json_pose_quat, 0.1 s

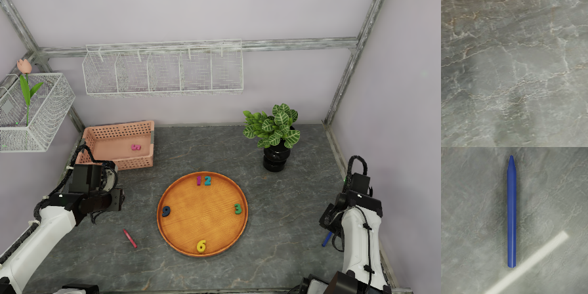R 187 -409 107, 18 -16 -97, -66 -75 0, 47. L 306 274 131, 55 -6 -83, -10 -100 0, 44. Camera -121 -68 876, 64 0 -76, -2 -100 -2
{"right": {"position": [0.187, -0.409, 0.107], "rotation": [0.044, 0.928, -0.352, 0.111], "gripper": 0.047}, "left": {"position": [0.306, 0.274, 0.131], "rotation": [0.017, 0.956, -0.047, 0.290], "gripper": 0.044}}

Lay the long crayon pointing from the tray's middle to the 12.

{"right": {"position": [0.189, -0.411, 0.105], "rotation": [0.045, 0.927, -0.355, 0.113]}, "left": {"position": [0.306, 0.274, 0.132], "gripper": 0.043}}
